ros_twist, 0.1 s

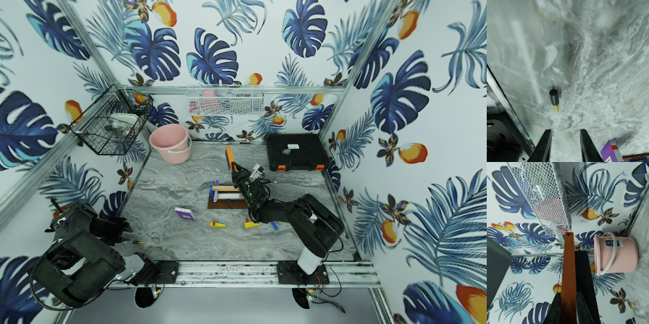R 386 -19 234, 86 49 16, 8 18 -98, 14. L 129 430 76, 7 -15 -99, 100 -4 8, 29. Camera -56 -61 808, 63 0 -78, 0 -100 0

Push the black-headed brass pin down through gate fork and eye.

right_twist: {linear: {x: 0.000, y: 0.000, z: 0.000}, angular: {x: 0.00, y: 0.00, z: 0.00}}
right_gripper: {position: 0.000}
left_twist: {linear: {x: -0.001, y: 0.006, z: -0.001}, angular: {x: -0.01, y: 0.02, z: 0.02}}
left_gripper: {position: 0.028}
